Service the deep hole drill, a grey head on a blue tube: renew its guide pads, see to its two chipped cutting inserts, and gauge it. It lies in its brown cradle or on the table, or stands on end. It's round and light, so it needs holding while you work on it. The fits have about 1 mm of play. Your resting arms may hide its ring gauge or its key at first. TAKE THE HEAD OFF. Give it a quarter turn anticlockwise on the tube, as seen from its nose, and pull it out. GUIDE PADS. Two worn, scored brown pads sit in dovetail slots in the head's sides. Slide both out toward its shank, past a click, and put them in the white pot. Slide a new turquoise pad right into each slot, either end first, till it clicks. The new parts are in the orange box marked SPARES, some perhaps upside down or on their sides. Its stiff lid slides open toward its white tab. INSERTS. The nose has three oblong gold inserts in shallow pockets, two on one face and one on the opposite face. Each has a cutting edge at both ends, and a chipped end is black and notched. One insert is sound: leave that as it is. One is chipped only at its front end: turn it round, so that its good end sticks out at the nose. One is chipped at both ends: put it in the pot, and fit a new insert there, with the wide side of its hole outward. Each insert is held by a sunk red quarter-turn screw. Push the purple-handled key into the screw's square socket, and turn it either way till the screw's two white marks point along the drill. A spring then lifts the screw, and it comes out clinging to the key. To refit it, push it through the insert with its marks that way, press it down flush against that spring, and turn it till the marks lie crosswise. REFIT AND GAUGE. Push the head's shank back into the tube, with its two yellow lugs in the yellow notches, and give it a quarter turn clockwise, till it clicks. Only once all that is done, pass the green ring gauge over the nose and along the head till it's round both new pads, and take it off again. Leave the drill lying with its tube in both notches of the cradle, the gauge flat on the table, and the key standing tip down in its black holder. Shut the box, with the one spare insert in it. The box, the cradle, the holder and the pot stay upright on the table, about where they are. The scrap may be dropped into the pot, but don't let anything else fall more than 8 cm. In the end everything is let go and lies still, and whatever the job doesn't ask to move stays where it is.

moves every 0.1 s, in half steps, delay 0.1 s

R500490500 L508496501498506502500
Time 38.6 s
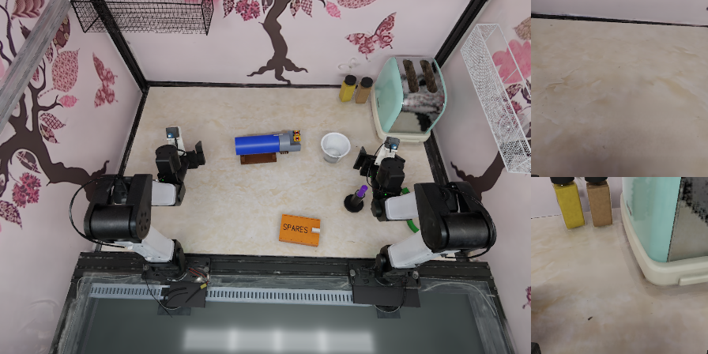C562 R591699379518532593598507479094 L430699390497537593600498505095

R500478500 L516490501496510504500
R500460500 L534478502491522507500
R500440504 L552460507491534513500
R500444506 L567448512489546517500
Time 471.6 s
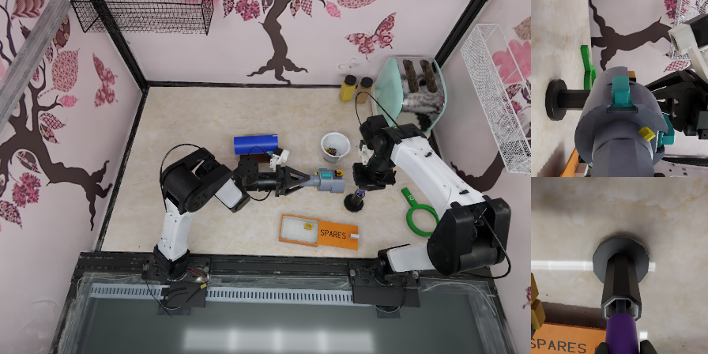C562 R572692341501600498600499498018 L531695352600505506506400499034

R500488498 L512482505508498497490
R500488498 L512482505508498495490
R500488498 L512480503508500495490
R500488498 L510480503508500495490
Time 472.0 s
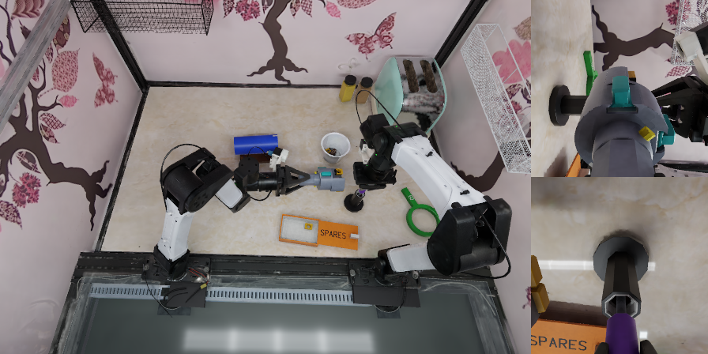C562 R572691341501600498600499498018 L531695352600506508506400499034

R500488498 L506484500506500496490
R500488498 L502490500
R500488498 L500492500
R500488498 L500490500
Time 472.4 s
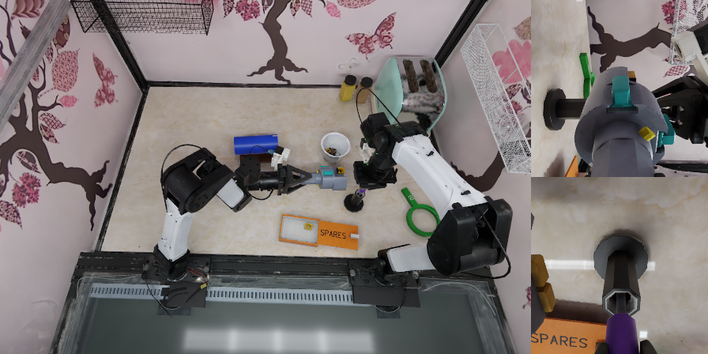C562 R572690341501600498600499498018 L532694353600505508505400497034

R500488498 L500492500
R500488498 L500492500
R500486498 L500492500
R500486498 L500492500
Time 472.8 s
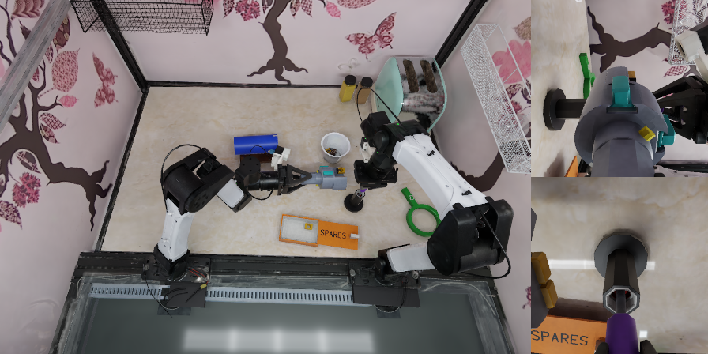C562 R572689341501600498600499498018 L532694353600505508505400496034

R500486498 L500492500
R500488498 L500494500
R500488498 L500494500
R500488498 L500494500
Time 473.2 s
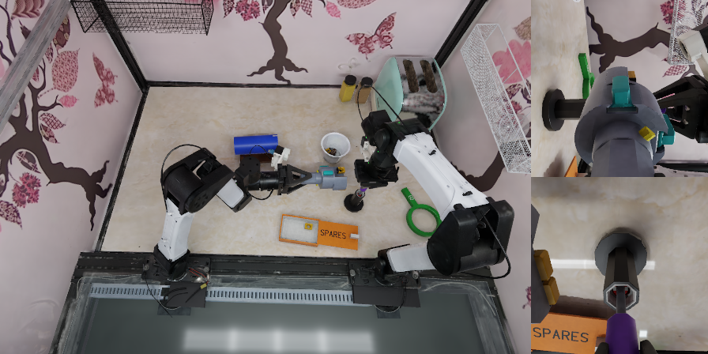C562 R572688341501600498600499498018 L532693353600504508505400496034

R500488498 L500496500
R500486498 L500496500
R500484498 L500496500
R500482498 L500496500
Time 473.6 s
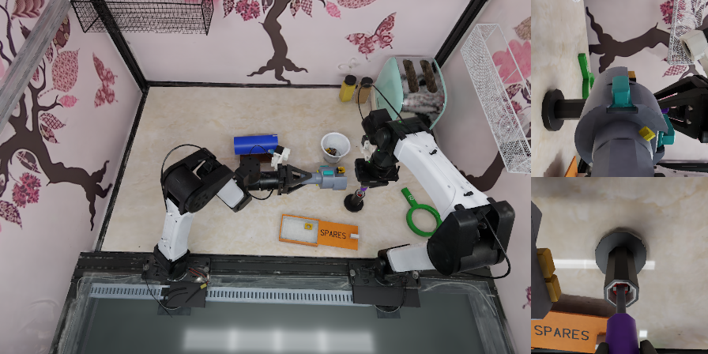C562 R572687341501600498600499498018 L532693353600504508505400496034

R500480498 L500496500
R500476496 L500496500
R502474496
R502468494
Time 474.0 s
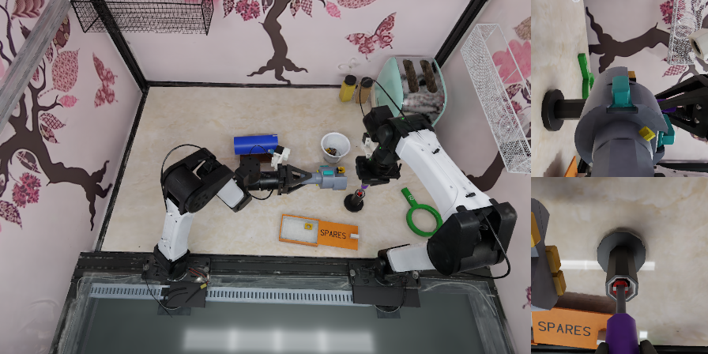C562 R572684342500600499600500498018 L532693353600504508505400496034

R502464494
R501454492
R501446492
R498448494
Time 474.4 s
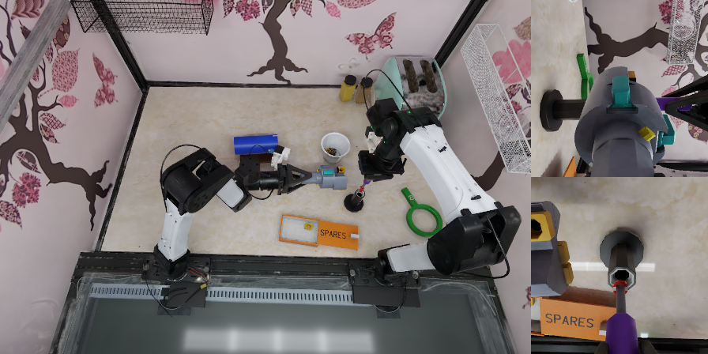C562 R572677342500600501600500498018 L532693353600504508504400496034

R494452494498498500490
R478454505504496502490
R461450517510496505490
R463460520510496505490
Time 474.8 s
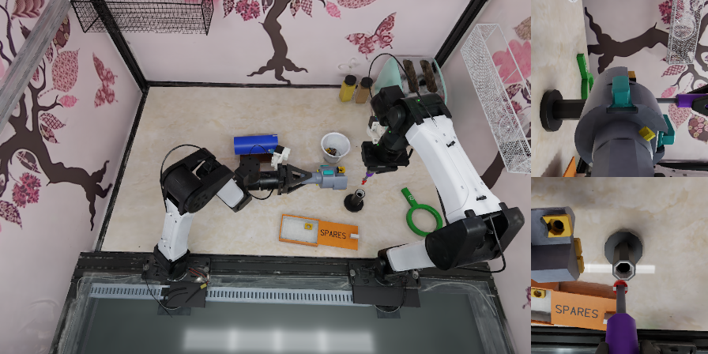C562 R571668344499600504600501499018 L532693353600504508504400496034

R460468523512496505490
R464474522510498505490
R460474523510496505490
R464476524510498505490
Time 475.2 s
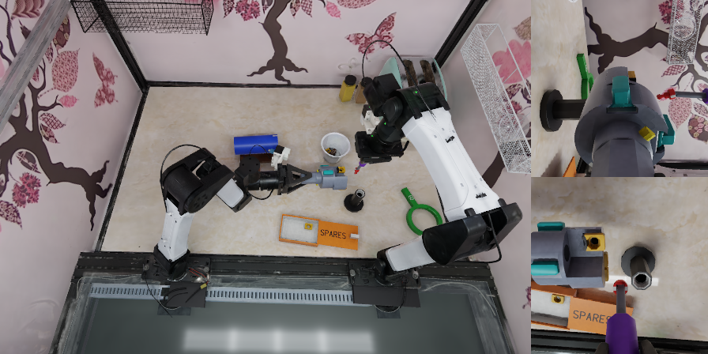C562 R565662349497599510600503501018 L532693353600504508504400496034

R475484516506498504490
R479496515
R481504513498498500490
R481508513
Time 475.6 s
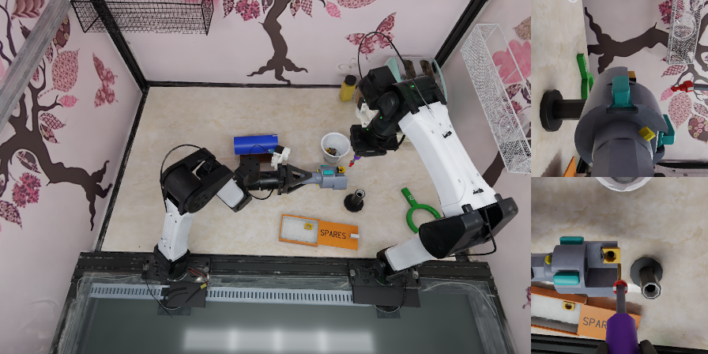C562 R562660351496599513600504502018 L532693353600504508504400496034

R481508513
R485510509496500500490
R487512509496500500490
R489512507494500498490
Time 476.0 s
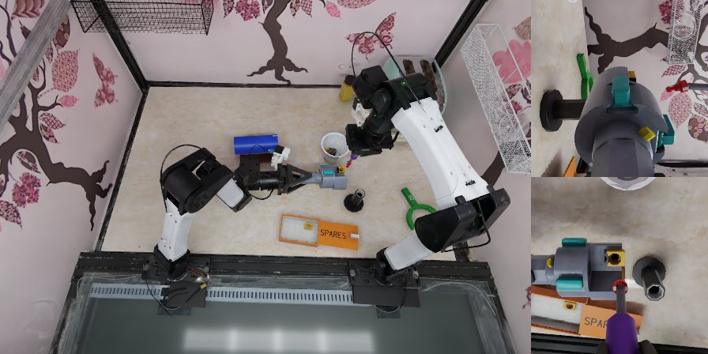C562 R560662353497599510600503503018 L532693353600504508504400496034

R492508505
R492502503
R494498500504498502490
R494496500
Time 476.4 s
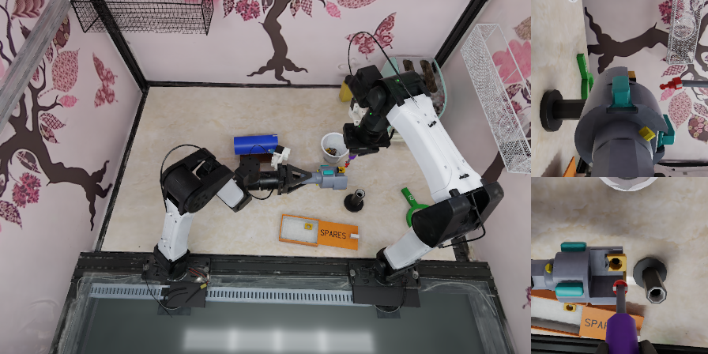C562 R560663354497600507600503502018 L532693353600504508504400496034

R494496500
R494496498
R496496498
hold
hold
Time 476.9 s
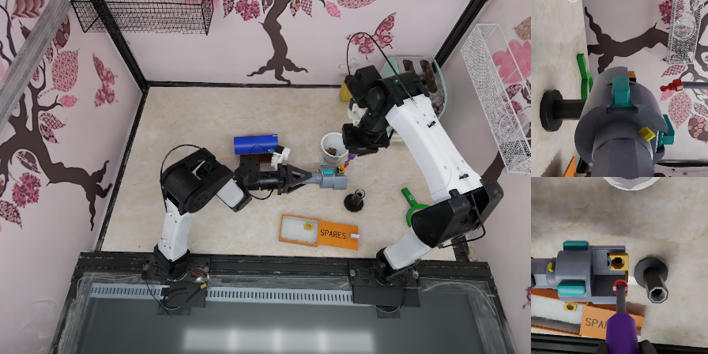C562 R559663354497600507600503503018 L532693353600504508504400496034

hold
hold
hold
hold
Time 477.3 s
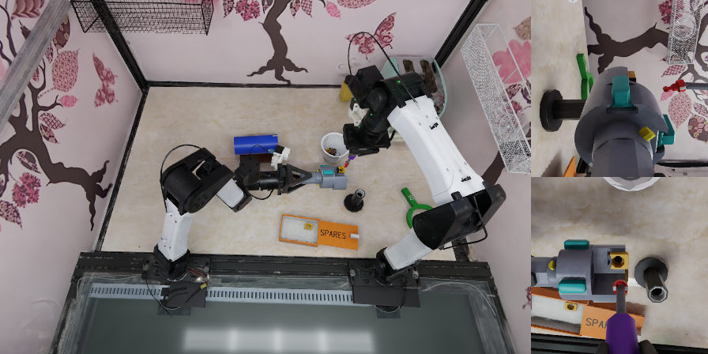C562 R559663353497600508600503503018 L532693353600504508504400496034

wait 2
R498504502
R498504504
R497508508
R495510512496500500490
R495518518
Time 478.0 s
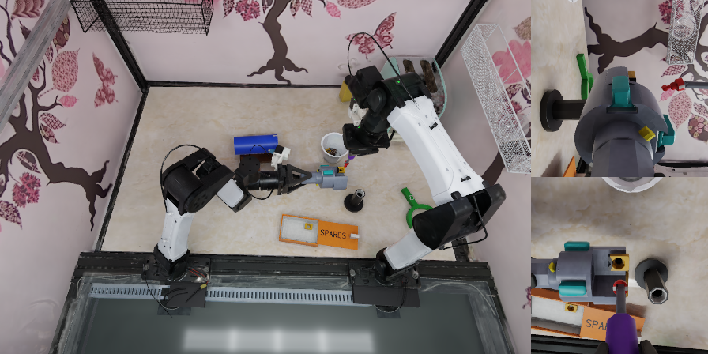C562 R559663354497600509600503503018 L532693353600504508504400496034

R492524524494498500490
R495530520492498497490
R495532516492498497490
R497530508492498497490
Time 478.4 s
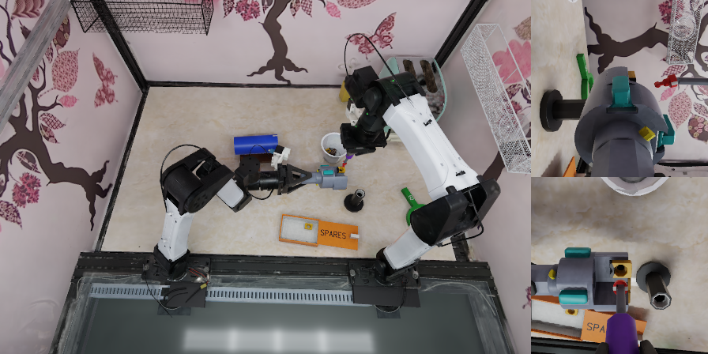C562 R558665356497600507600503503018 L532693353600504508504400496034

R500526506492500497490
R500524506494500498490
R500524506
R500518504
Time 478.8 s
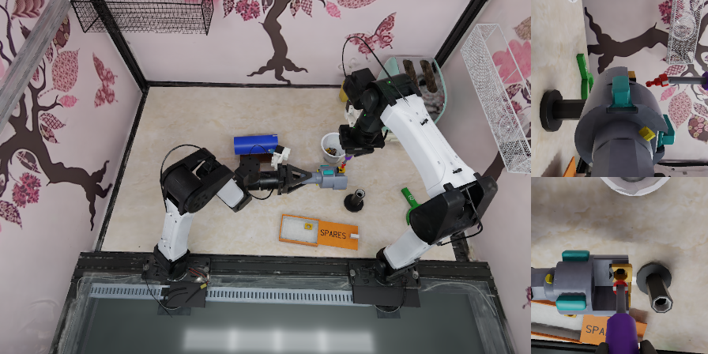C562 R558668356497600506600503503018 L532693353600504508504400496034

R502508502500500500490
R500504506498500500490
R499506508494500498490
R500504506
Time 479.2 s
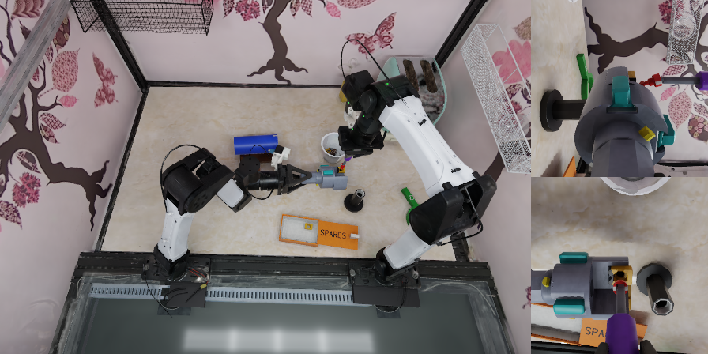C562 R558669356497600505600502503018 L532693353600504508504400496034

R499504508
R500504506498500500490
R500502506
R500502506
R500502504
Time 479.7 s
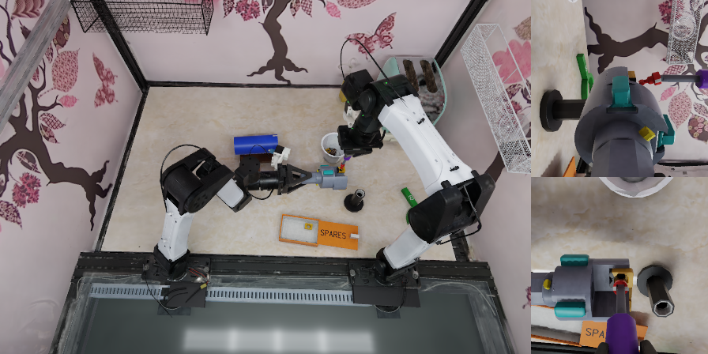C562 R558669357497600505600502503018 L532693353600504508504400496034

hold
hold
hold
hold
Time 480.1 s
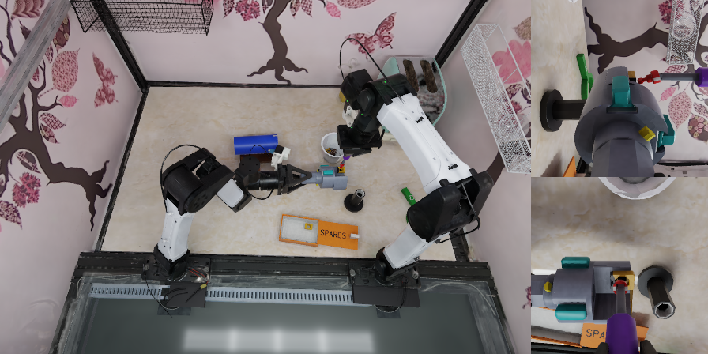C562 R558669357497600505600502503018 L532693353600504508504400496034

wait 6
R500502500
R500504500
R500506500
R500508500
R502510498
R502512498
R502514498
R502512498
R502510498
R500508498
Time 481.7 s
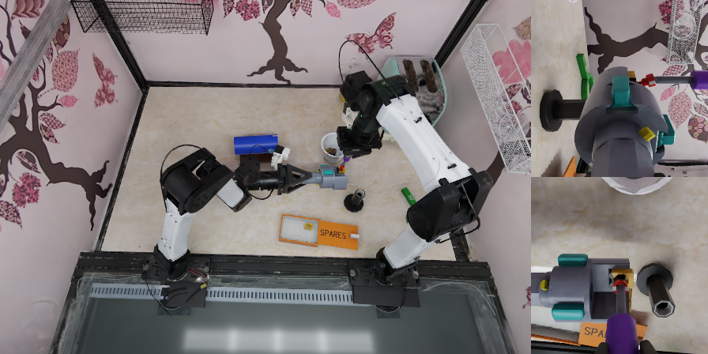C562 R558670356498600503600502503018 L532693353600504508504400496034

R502506498
R502504498
R502504498
R502504498
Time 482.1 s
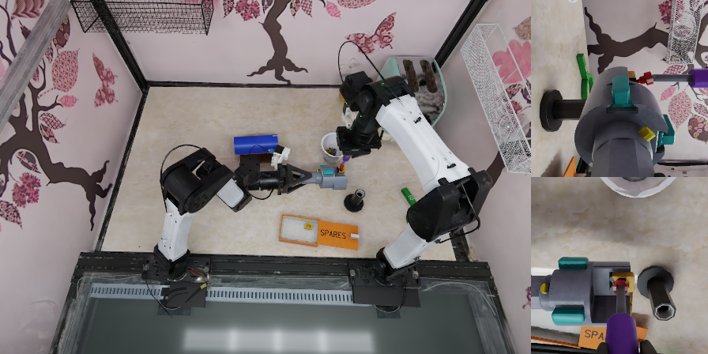C562 R558671357498600504600502504018 L532693353600504508504400496034

hold
hold
R500494498
R500494498
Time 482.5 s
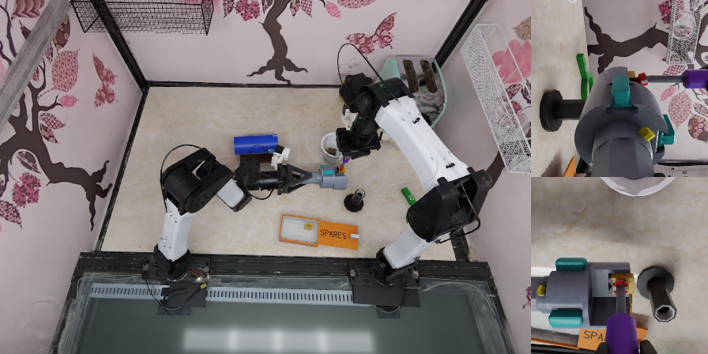C562 R558672357498600503600502503018 L532693353600504508504400496034

R500496498
hold
hold
hold
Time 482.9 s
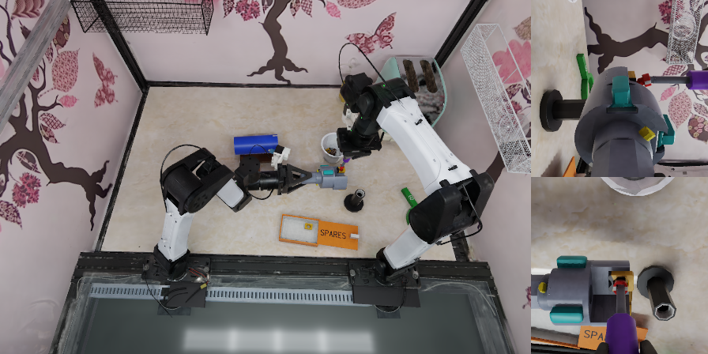C562 R558671356497600504600502504018 L532693353600504508504400496034

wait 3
R500504502
R500506502
R500506502
R500506502
R494506502502498500490
R490508499502496500490
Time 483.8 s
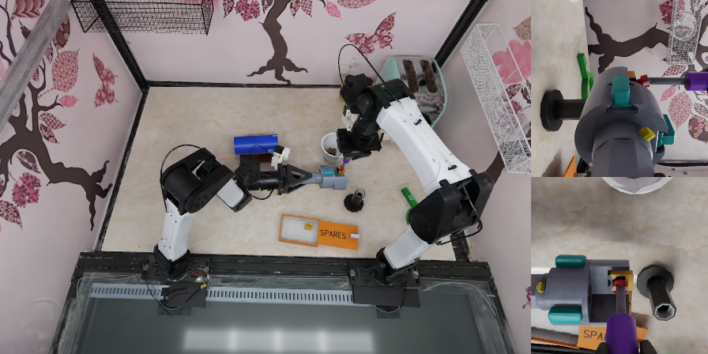C562 R558672356498600504600502504018 L532693353600504508505400496034

R490506499
R494504500 L500496500
R494504498 L500494500
R494504496 L500494500
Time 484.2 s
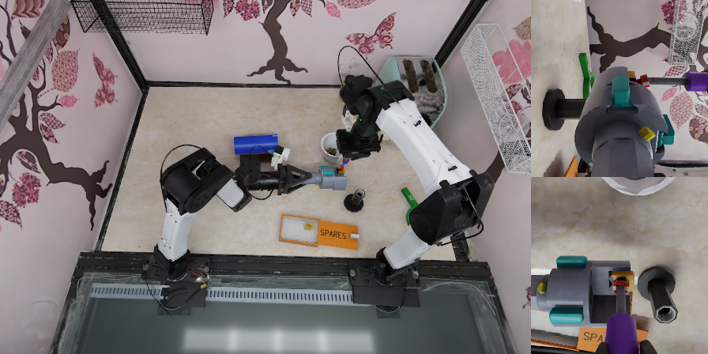C562 R558673356497600505600502504018 L532693353600505508505400497034

R496506494 L500494500
R496506494 L500494500
R494506494 L500494500
R494506494 L500494500
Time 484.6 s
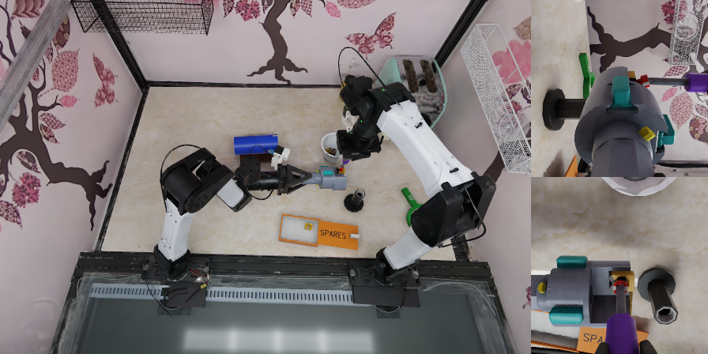C562 R558673356497600506600503504018 L532694353600505508505400497034

R494506494 L500496500
R494506494 L500494500
R500506496496500498490 L500494500
R504506498496502498490 L500496500
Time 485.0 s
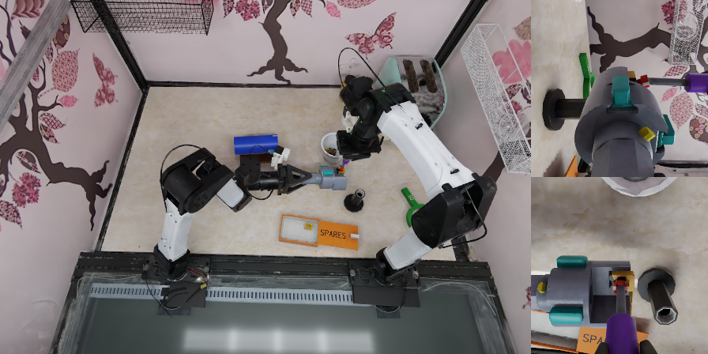C562 R558673356497600506600503504018 L532694353600505508505400497034

R504506500 L500496500
R504506500 L500496500
R504506498 L500496500
R502506498 L500496500
R502506498 L500496500
R502506498 L500496500
R504506498 L500496500
R502506498 L500496500
R502504498 L500496500
R500504498 L500496500
R502504498 L500496500
R500504498 L500496500
R500504498 L500496500
R500504498 L500496500
L500496500
L500494500
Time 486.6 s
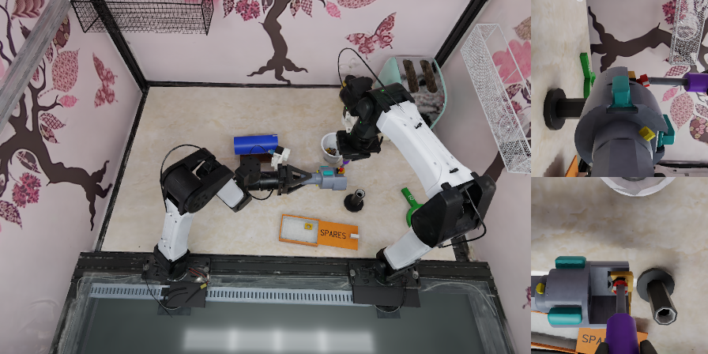C562 R558673356498600506600502504018 L532694353600505508506400497034

L500494500
L502494500
L500494500
R500500498 L500494500
R500498498 L500494500
R500496498 L500494500
R500492498 L500494500
R500490498 L500494500
R502486500 L500494502
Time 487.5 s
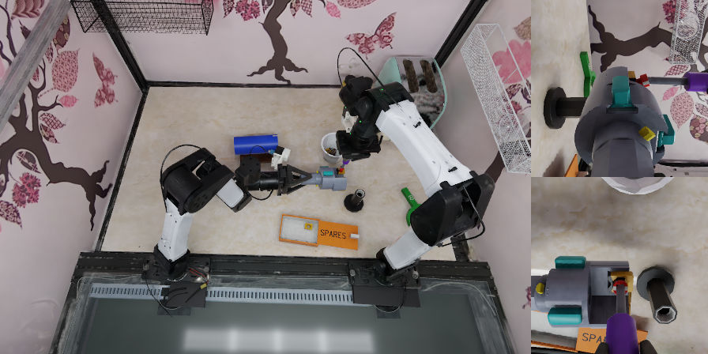C562 R558673356498600505600502504018 L532694352600505507506400497034

R502484502 L500494502
R500482502
R500480504
R500478506
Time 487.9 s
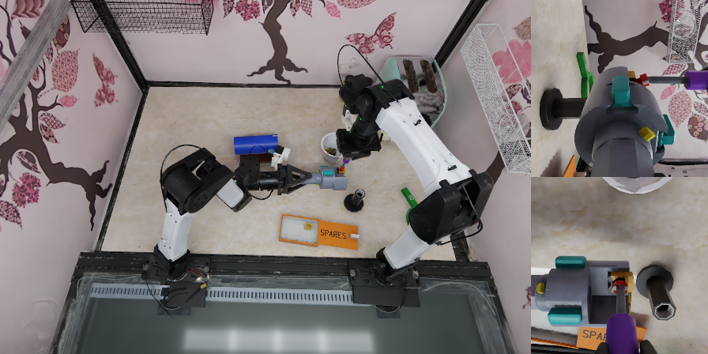C562 R558672356498600504600501504018 L532693352600504507504400496034

R500476506
R499478508 L500506502
R501478508 L500510500
R501482508506500502490 L502512500
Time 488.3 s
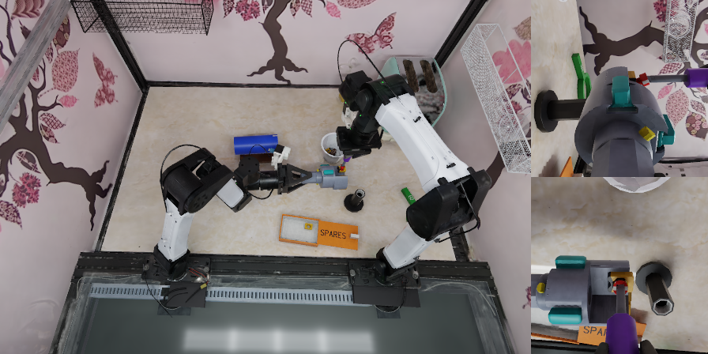C562 R558670356499600502600501504018 L532691352600502507503400494034

R501484508508500503490 L500512500
R499488512506500502490 L500512502496500504490
R497490514504500502490 L500512502
R497490514 L500512502
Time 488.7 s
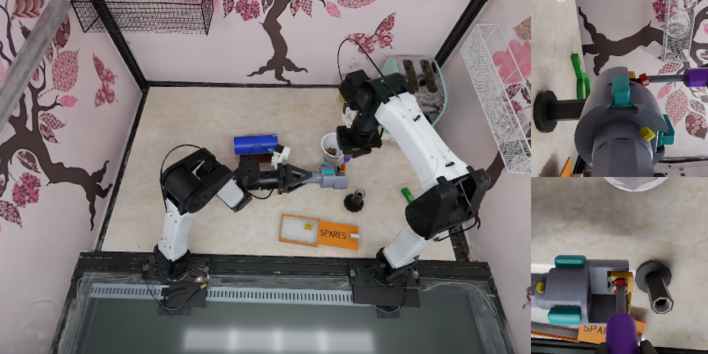C562 R558670356499600501600501504018 L532691352600502507502400494034

R497490512506500502490 L502512500
R499486508510500505490 L502510500
R502482504514500505490 L500508500
R502482504514500505490 L500508502
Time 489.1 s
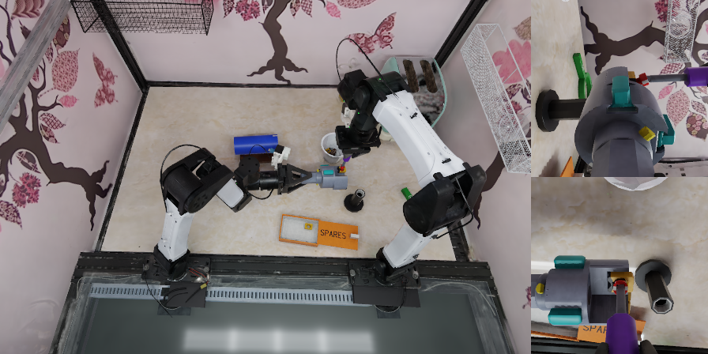C562 R558671357500600499600500504018 L532692352600503507503400494034

R500482504512500505490 L500508500
R500480504512500505490 L500504500
R500478504512500505490 L500504500
R500478504512500505490 L500504500
R500478504512500505490 L502504498
R500480504512500505490 L500504498
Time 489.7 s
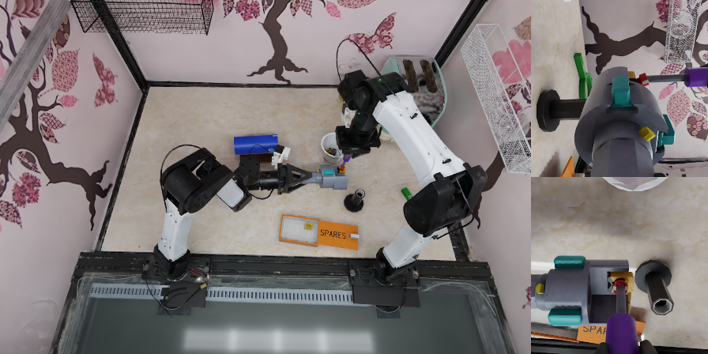C562 R558671357500600500600500503018 L533692353600503507503400495034

R500484506510498505490 L498508498
R500490506508498503490 L496510498
R497498508 L498510496
R498502506 L498510496
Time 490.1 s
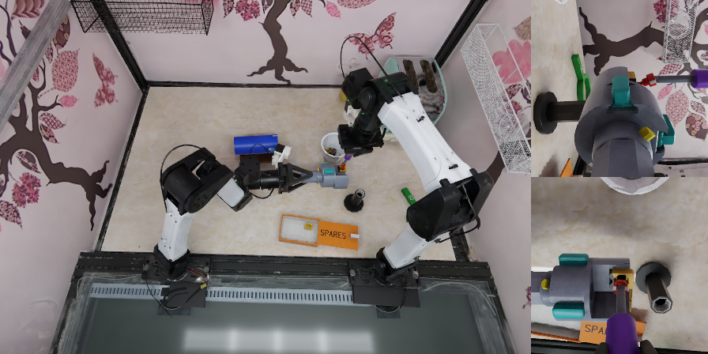C562 R558668356498600504600502503018 L533691353600502507503400494034

R498502504 L498510498
L496510498
L498510498
L498510496
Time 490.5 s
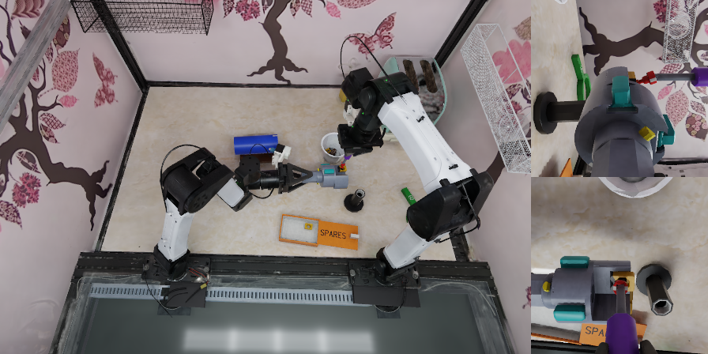C562 R558668357498600504600502503018 L533691353600502507503400494034

L498510496
L498510498
L498508500
L500506500
hold
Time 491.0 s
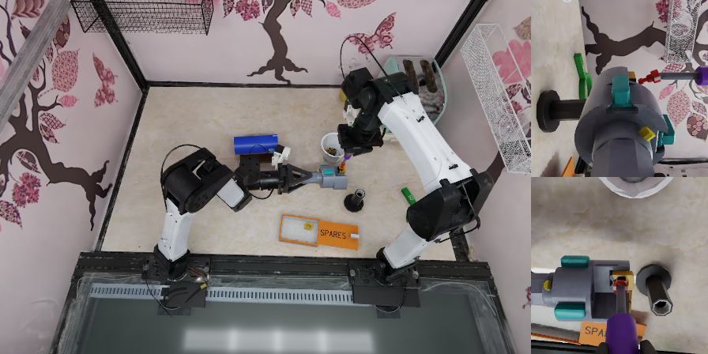C562 R558668357498600505600502504018 L533692353600503507503400495034

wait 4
R500502500
R500504500
R500506500
R500506500
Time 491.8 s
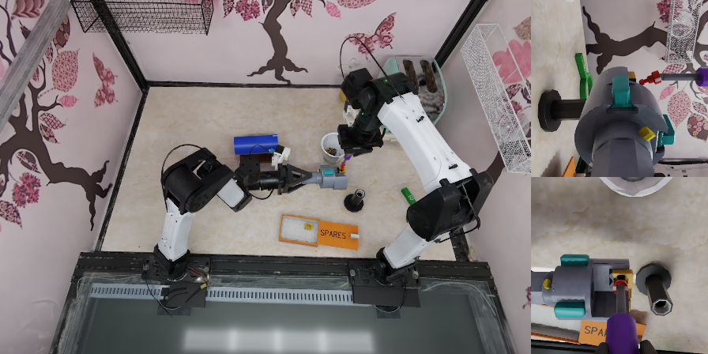C562 R558669357498600504600502504018 L533693353600503507504400495034

R500506502
R500504502
R500504502
R500502500
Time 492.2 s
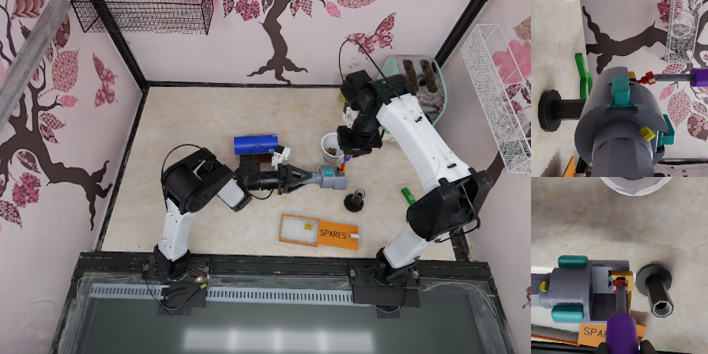C562 R558670357498600503600502504018 L533693353600503507504400495034

R500502500
R500500500
R500500500
hold
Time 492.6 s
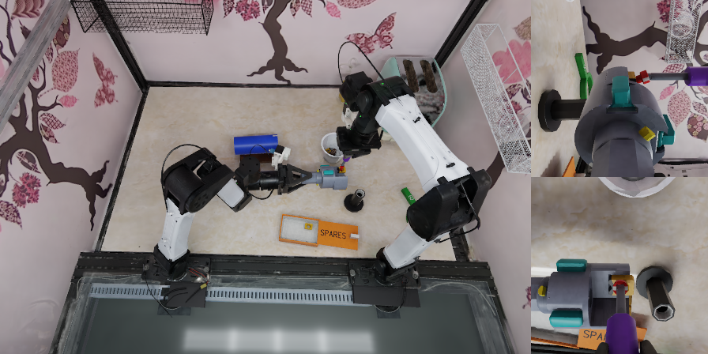C562 R558672357498600503600502504018 L533693353600503507504400495034

R500496500
R500492500
R500492500
R500492500
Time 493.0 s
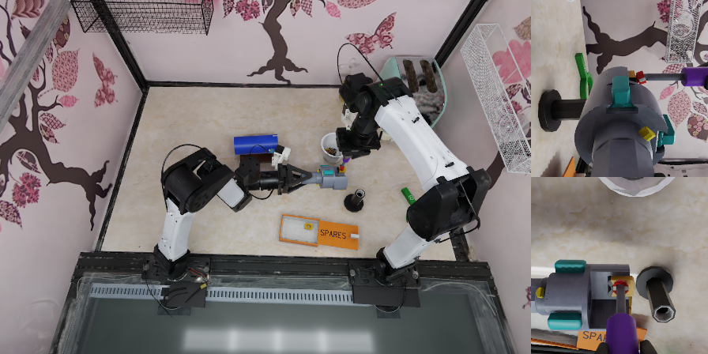C562 R558672357498600503600502504018 L533693353600503507504400495034

R500492500
R500492500
R500494500
hold
hold
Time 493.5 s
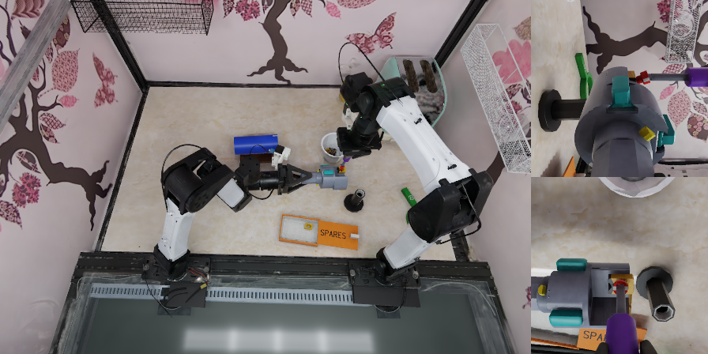C562 R558671357498600504600502504018 L533693353600503507504400495034

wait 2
R500500500
R500502500
R500504502
R494506500
R490508497500498500490
R492508495
R492508495
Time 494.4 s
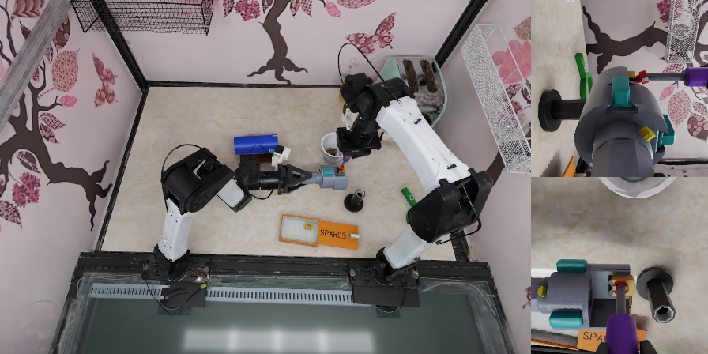C562 R558672357498600504600502504018 L533693353600503507504400495034

R494506496
R496504496
R496502494
R496502494
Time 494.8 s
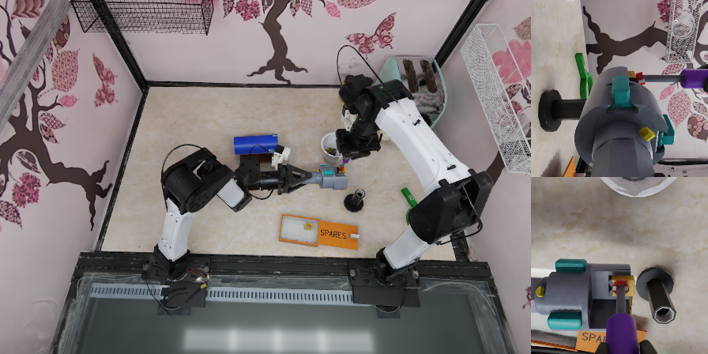C562 R558673356498600505600502504018 L533693353600503507504400495034

R497502492
R497504492500502500490
R497504490
R497504492
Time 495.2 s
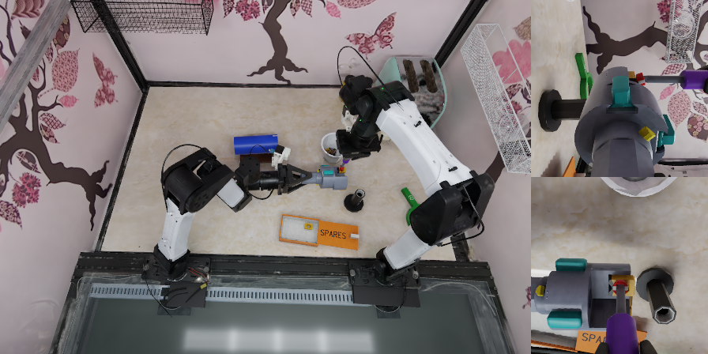C562 R558673356498600506600502505018 L533693353600503507504400495034

R494504494
R496504494
R500504496498504498490
R506504496
R506504496
R504504496
R502504496
R502504496
R502504496
hold
